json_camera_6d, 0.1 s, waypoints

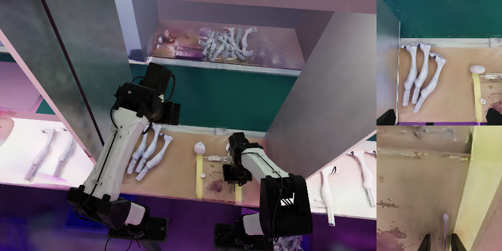R 178 222 920, -3 57 82, 100 0 3, 24. L -94 -32 746, 2 10 99, 100 8 -3, 95. Camera 902, 3 -57 -82
{"right": {"position": [0.178, 0.222, 0.920], "rotation": [-0.014, -0.823, 0.568, 1.000, 0.004, 0.030], "gripper": 0.024}, "left": {"position": [-0.094, -0.032, 0.746], "rotation": [0.083, -0.991, 0.101, 0.996, 0.080, -0.030], "gripper": 0.095}}

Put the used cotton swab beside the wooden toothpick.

{"right": {"position": [0.179, 0.222, 0.923], "rotation": [-0.014, -0.827, 0.563, 1.000, 0.003, 0.030], "gripper": 0.016}, "left": {"position": [-0.094, -0.032, 0.746], "rotation": [0.083, -0.991, 0.101, 0.996, 0.080, -0.030], "gripper": 0.095}}
